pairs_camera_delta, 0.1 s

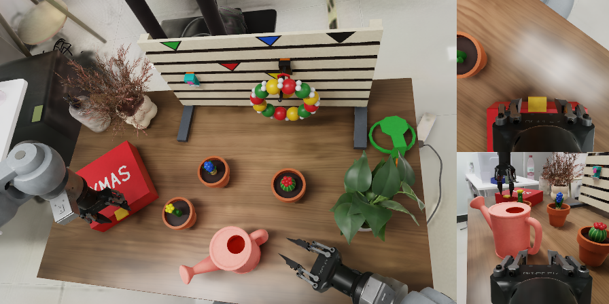R 129 214 754, -67 -22 71, 50 -84 21, 35. L -287 167 892, 29 45 85, -85 53 1, 59. Camera 857, -26 -38 -89

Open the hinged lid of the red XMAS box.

R: position x=+0 y=+0 z=+0 rotation rx=+0.0 ry=+0.1 rz=+0.0 grip=+1 | L: position x=+3 y=+2 z=+6 rotation rx=+0.0 ry=+0.1 rz=-0.3 grip=-1
